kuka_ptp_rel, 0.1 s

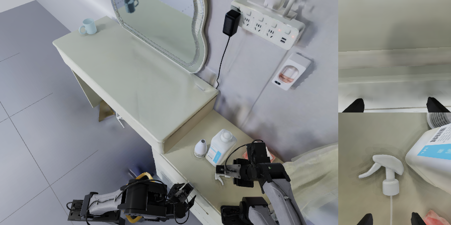R joints 3 44 33 -62 -10 -82, 151 -266 90, 27 20 -94, 96 -7 27, 45. L joints -90 136 38 61 -38 -25, 108 -85 -72, 62 -63 -48, -72 -69 -2, 72. Camera -117 -2 932, 56 2 -83, 3 -100 0

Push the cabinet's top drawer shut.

R: PTP_REL {A1 -0.08, A2 0.04, A3 -0.04, A4 -0.05, A5 -0.07, A6 -0.20}
R: GRIP(43.7)
L: PTP_REL {A1 -0.10, A2 0.03, A3 -0.07, A4 0.09, A5 -0.14, A6 -0.12}
L: GRIP(72.0)
